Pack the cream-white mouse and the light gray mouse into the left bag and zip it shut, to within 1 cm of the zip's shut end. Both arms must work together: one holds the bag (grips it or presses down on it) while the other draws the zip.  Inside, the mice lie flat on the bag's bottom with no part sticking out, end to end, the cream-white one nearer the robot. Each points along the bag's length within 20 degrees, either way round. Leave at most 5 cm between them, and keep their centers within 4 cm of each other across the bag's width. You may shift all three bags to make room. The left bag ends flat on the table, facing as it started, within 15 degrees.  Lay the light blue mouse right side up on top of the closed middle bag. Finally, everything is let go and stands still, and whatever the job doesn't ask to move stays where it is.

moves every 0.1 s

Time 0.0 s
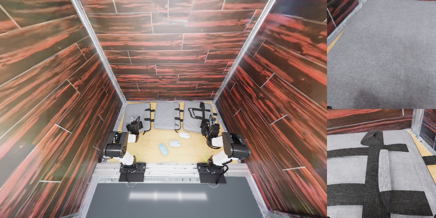C550 R606700374520529593597505478095 L424707377467546583594506534095

R480501486494498498483 L511498514488502497469
R460501471488495496483 L522495529475504494469
R444500459484493495491 L530489542466506491484
R445505455481494494500 L536495538460508489500
R451519451475496493500 L536518521450509488500
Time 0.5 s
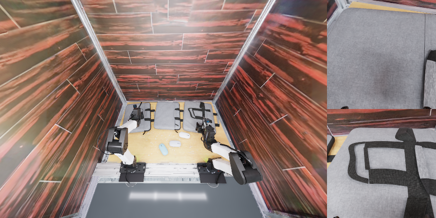C550 R584695364507536593600501492079 L432696398476564573596506527065

R455528448471498491500 L536530510445510488500
R457522449473498491500 L536526506446510487500
R458513451477499491500 L537517504449511486500
R460509451479499491500 L531524493457509488500
R461507452480498491500 L524535482464507490500
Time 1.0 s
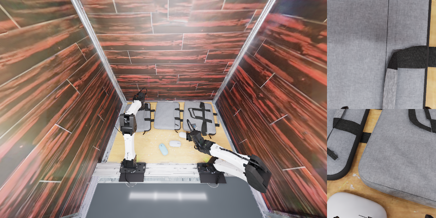C550 R558700345496561579599493511079 L444701415494593536599502513065

R461506453482498492500 L515548468472505494500
R461505455483497492500 L510550472481503497500
R459503455485496494500 L506539480489502498500
R456501457485495495500 L505531489494502499500
R454500456486494496500 L505523497
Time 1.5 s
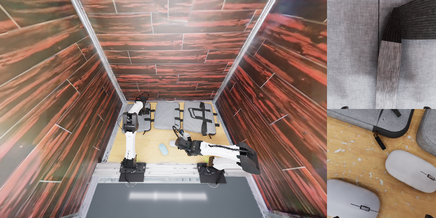C550 R535701328490577563596490527079 L445715407497598517599501511065

R451500456485492497500 L505519500
R449500454485490498500 L505515499
R448501454485489499500 L505512498
R453501458487489499500 L504510496
R459501463488490499500 L504510496497502499500
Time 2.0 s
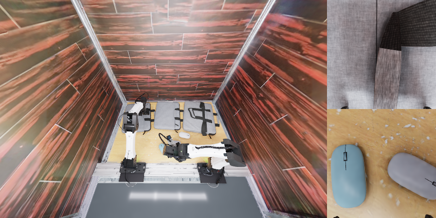C550 R512701311481586547590496544079 L446717408497598519599501511065

R472501473491493499500 L504510495497502499500
R480500479493495499500 L504510495497502499500
R490500487495497499500 L504509495
R495499492497499498500 L503507496
R499499496 L503507496
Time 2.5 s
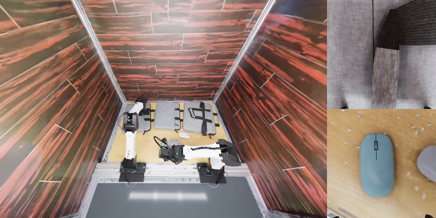C550 R505702306478589539587500549079 L446717408498598518600500510065

R499499497 L503506496
R500499497 L503506496
R499499498 L502506496
R499499498 L502506496
L502506496
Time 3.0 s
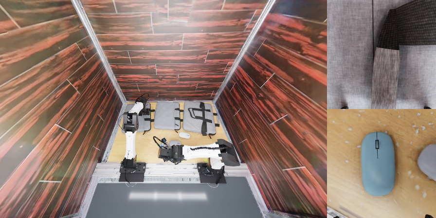C550 R505701305479590539587499549079 L446717408498598518600500510065

L502506496
L502506496
L502506496
L502506496
L502506496
